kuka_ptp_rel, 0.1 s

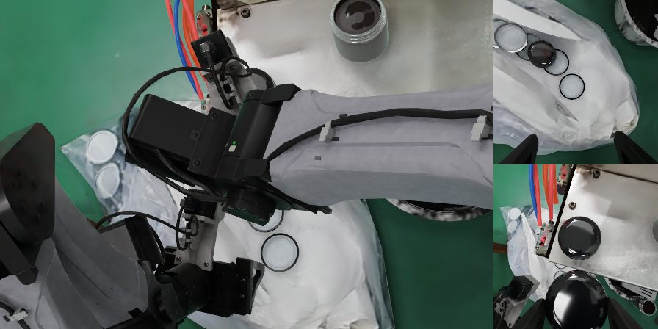R joints 56 108 73 -32 25 45, 293 79 374, 53 5 -85, 9 -100 0, 59. L joints 6 131 18 41 24 26, 222 188 162, 30 -37 -88, -46 -86 21, 75. Camera 18 -5 1013, 36 15 -92, -24 -94 -25

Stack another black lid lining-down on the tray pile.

R: PTP_REL {A1 -0.01, A2 -0.27, A3 -0.36, A4 0.34, A5 -0.01, A6 -0.10}
R: GRIP(52.4)
L: PTP_REL {A1 -0.03, A2 -0.05, A3 0.00, A4 -0.06, A5 -0.02, A6 0.03}
L: GRIP(75.7)
